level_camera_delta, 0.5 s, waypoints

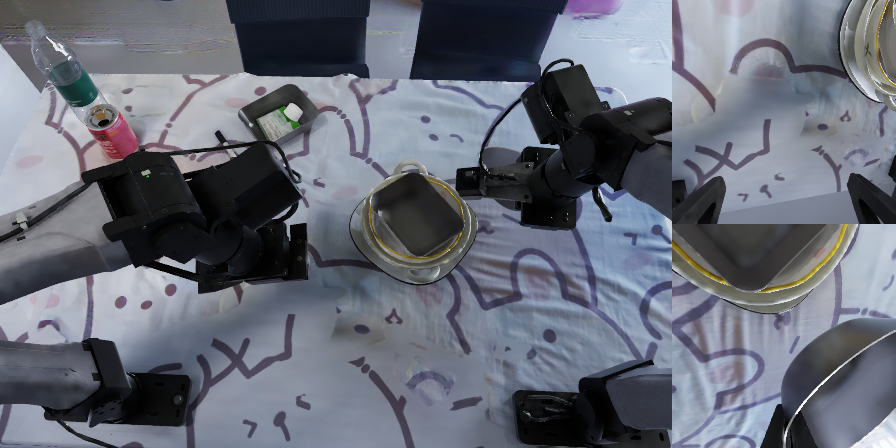R 257 593 338, 2 96 27, 11 -27 96, 5. L -97 570 232, 23 96 15, 97 -24 3, 91. Camera 737, -2 89 46, 100 2 0

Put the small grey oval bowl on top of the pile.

R361502471502519498495 L500500500500500500501
